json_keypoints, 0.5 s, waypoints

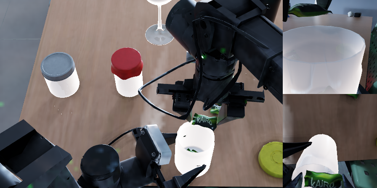R 357 -65 135, 1 1 -100, -10 -100 -1, 45. L 332 -41 52, 43 -90 -4, -90 -43 -1, 71. Camera -1 5 705, 58 6 -81, 4 -100 -5
{"right": {"points": [356.3, -66.2, 255.0, 360.5, -32.1, 135.5, 354.2, -97.0, 134.5]}, "left": {"points": [281.1, 67.2, 56.9, 291.4, -60.5, 51.4, 373.2, -21.9, 51.9]}}

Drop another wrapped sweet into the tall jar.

{"right": {"points": [335.2, -52.2, 245.5, 338.8, -22.3, 125.7, 333.6, -81.0, 125.4]}, "left": {"points": [281.2, 67.4, 56.9, 309.7, -51.7, 51.7, 354.6, -30.6, 51.9]}}
